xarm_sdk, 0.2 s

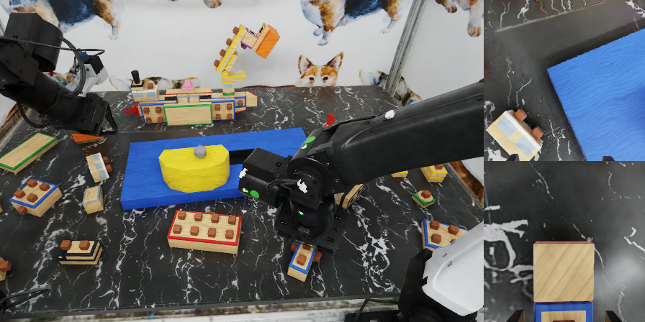R 161 -181 26, 29 -20 -94, -50 -87 3, 50. L 366 218 139, 52 -25 -82, -33 -94 8, 51. Camera -158 -35 505, 74 -4 -67, -6 -100 0
right.set_servo_cartesian([161.0, -180.7, 26.3, 178.0, -20.5, -29.2])
right.set_gripper_position(463)
left.set_servo_cartesian([366.4, 218.4, 139.1, 174.2, -34.7, -16.1])
left.set_gripper_position(464)

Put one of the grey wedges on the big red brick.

right.set_servo_cartesian([154.8, -177.8, 44.9, 178.2, -20.6, -29.3])
right.set_gripper_position(472)
left.set_gripper_position(474)
